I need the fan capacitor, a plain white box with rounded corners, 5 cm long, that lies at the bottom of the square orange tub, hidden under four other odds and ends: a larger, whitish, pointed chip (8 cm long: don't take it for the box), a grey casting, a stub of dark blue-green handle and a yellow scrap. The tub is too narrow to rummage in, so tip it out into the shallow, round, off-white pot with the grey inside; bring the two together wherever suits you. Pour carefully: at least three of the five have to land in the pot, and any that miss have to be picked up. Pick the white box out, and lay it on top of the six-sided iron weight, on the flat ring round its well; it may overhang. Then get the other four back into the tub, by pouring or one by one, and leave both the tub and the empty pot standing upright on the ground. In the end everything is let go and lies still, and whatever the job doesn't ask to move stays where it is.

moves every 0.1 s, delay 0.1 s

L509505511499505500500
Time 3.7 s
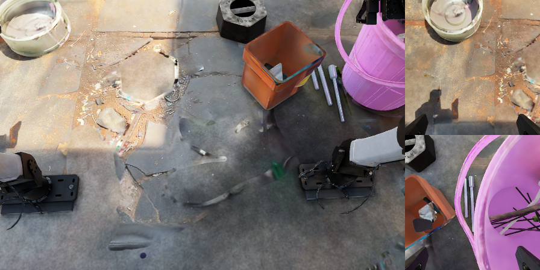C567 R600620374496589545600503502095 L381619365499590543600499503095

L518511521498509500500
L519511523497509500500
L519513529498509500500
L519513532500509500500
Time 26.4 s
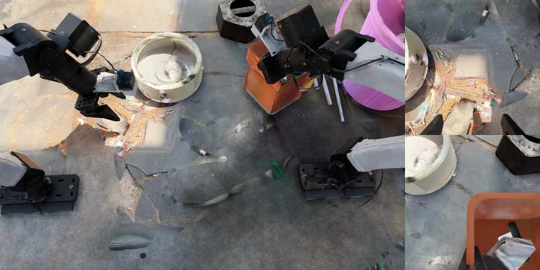C567 R539653369463579549582503557005 L450658337546588492488498401062

R495487510507500503496
R496491509506500502496 L501499501
R498494507504501501496 L501499501
R499496505503501501496 L501499501
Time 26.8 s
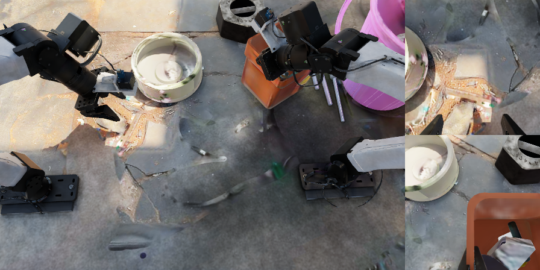C567 R537650371460575552581502559005 L450658337546588492488498401062

R501498503 L501499501
R501499502 L501499502
L501499502
L501499502
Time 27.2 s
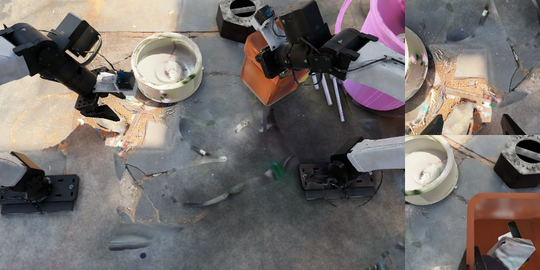C567 R537649371460574554581502558005 L450658337546588492488498401062

hold
hold
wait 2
R496495499494505503496
R491489498488510507496
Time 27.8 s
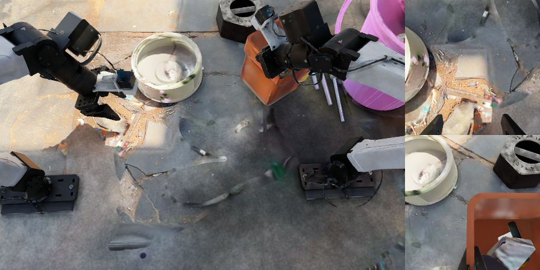C567 R537648372460574554582503556005 L450657337546588492488498401062

R480477502484514512496
R471474505482516515496
R467475508481516518496
R466477509481515519496
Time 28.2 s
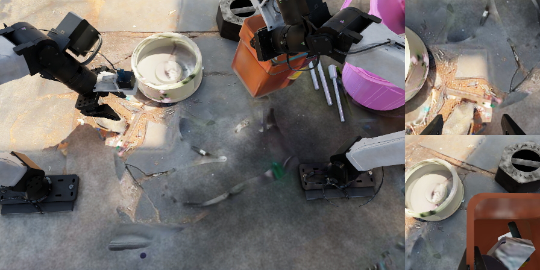C567 R529635376456571555587519545005 L450657337546588492488498401062

R467479511482514520496
R466479512483513521496
R467480513484512523496
R467480513485511525496
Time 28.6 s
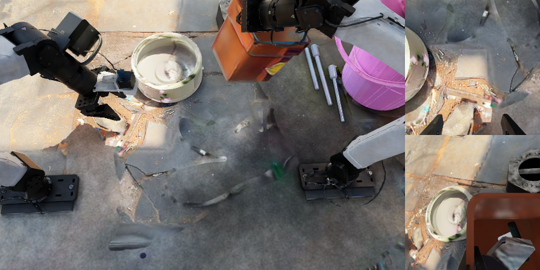C567 R520623384450566557587542528005 L450657337546588492488498401062

R469481514486510526496
R469479516488510527496
R468476520490511530496
R468473522493511531496
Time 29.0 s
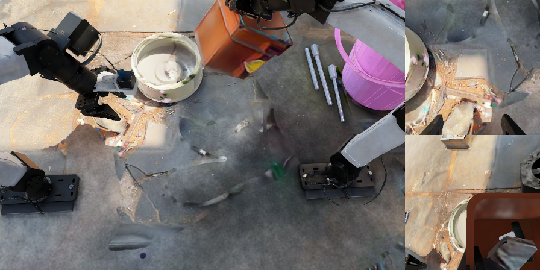C567 R515618388446560558580558515005 L450657337546588492488498401062

R467475522495512532496
R466474523496512533496
R461474522498512534496
R457475521500512534496
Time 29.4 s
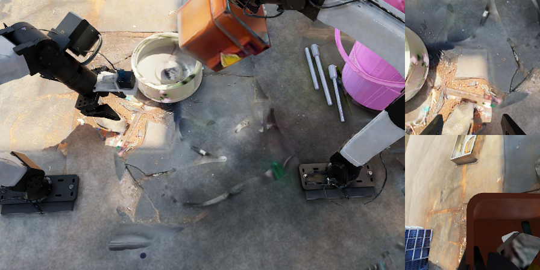C567 R509614394442550565567574503005 L450657337546588492488498401062

R450478519501511535496
R447480517501511536496
R445484515502510536496
R444486514502510535496
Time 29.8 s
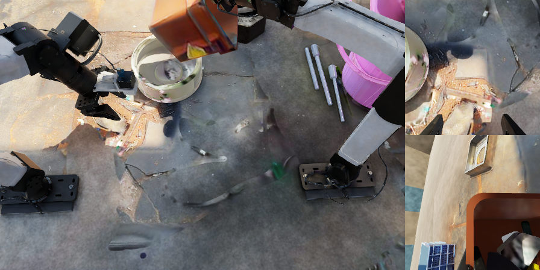C567 R496614398441536572550587497005 L450657337546588492488498401062

R457484511502508531496
R458484509502507530496
R457480507504506531496
R464473506505505529496
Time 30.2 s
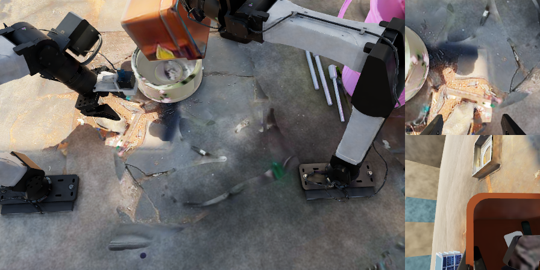C567 R484620400444529577539592493005 L450657337546588492488498401062

R461471504505503531496
R460470501505503533496
R460470501506503535496
R461472499507502536496
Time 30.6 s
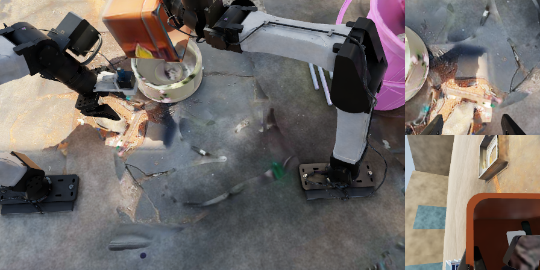C567 R473623401445520581526596494005 L450657337546588492488498401062

R468472496507501535496
R475470495506500535496
R485464495507500536496
R491460494507499537496
